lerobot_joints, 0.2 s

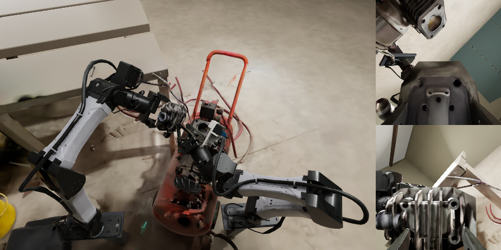R joints 64 62 28 50 38 41, 238 -56 778, 88 41 22, 42 -49 -76, 59. L joints -31 102 114 -68 48 -84, 285 -7 784, -5 -83 -56, 64 -46 62, 71. Camera -150 -43 1363, 56 -4 -83, -6 -100 0
{"right_j1.pos": 64.3, "right_j2.pos": 62.4, "right_j3.pos": 28.1, "right_j4.pos": 49.8, "right_j5.pos": 38.4, "right_j6.pos": 41.5, "right_grip.pos": 64, "left_j1.pos": -30.8, "left_j2.pos": 102.1, "left_j3.pos": 113.7, "left_j4.pos": -67.5, "left_j5.pos": 47.9, "left_j6.pos": -84.4, "left_grip.pos": 77}

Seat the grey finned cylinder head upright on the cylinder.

{"right_j1.pos": 64.6, "right_j2.pos": 62.9, "right_j3.pos": 28.8, "right_j4.pos": 50.3, "right_j5.pos": 38.5, "right_j6.pos": 40.9, "right_grip.pos": 64, "left_j1.pos": -30.7, "left_j2.pos": 102.4, "left_j3.pos": 113.5, "left_j4.pos": -68.1, "left_j5.pos": 47.1, "left_j6.pos": -84.0, "left_grip.pos": 32}
